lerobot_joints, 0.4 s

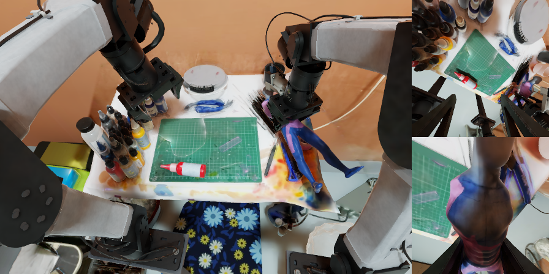R joints 18 105 77 -59 -1 -14, 331 -101 80, 5 4 -100, 52 -85 -1, 55. L joints -1 77 73 -73 6 -49, 261 187 191, 20 -11 -97, 71 -67 23, 76. Camera -79 -3 569, 57 17 -81, 17 -98 -9
{"right_j1.pos": 17.6, "right_j2.pos": 105.5, "right_j3.pos": 77.3, "right_j4.pos": -58.6, "right_j5.pos": -1.3, "right_j6.pos": -13.9, "right_grip.pos": 60, "left_j1.pos": -0.9, "left_j2.pos": 77.4, "left_j3.pos": 72.6, "left_j4.pos": -73.2, "left_j5.pos": 6.3, "left_j6.pos": -48.8, "left_grip.pos": 82}

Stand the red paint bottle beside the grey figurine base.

{"right_j1.pos": 9.8, "right_j2.pos": 103.6, "right_j3.pos": 75.6, "right_j4.pos": -58.1, "right_j5.pos": -1.0, "right_j6.pos": -9.9, "right_grip.pos": 33, "left_j1.pos": -5.4, "left_j2.pos": 76.4, "left_j3.pos": 64.6, "left_j4.pos": -69.8, "left_j5.pos": 6.4, "left_j6.pos": -69.2, "left_grip.pos": 75}
